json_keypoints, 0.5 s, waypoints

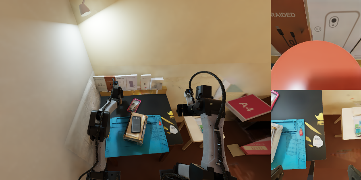R 282 -276 322, 48 1 -88, 1 -100 0, 93. L 611 175 152, 88 9 -47, 9 -100 -3, 56. Camera -83 23 899, 69 -1 -73, -2 -100 -1
{"right": {"points": [223.6, -277.1, 427.4, 281.2, -219.7, 322.6, 282.2, -332.9, 322.2]}, "left": {"points": [505.5, 164.2, 208.6, 614.1, 137.2, 150.8, 607.4, 213.2, 153.2]}}

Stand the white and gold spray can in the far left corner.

{"right": {"points": [223.6, -277.1, 427.4, 281.1, -219.6, 322.6, 282.1, -332.8, 322.2]}, "left": {"points": [514.7, 234.5, 237.3, 626.9, 249.1, 193.6, 616.9, 283.4, 193.8]}}
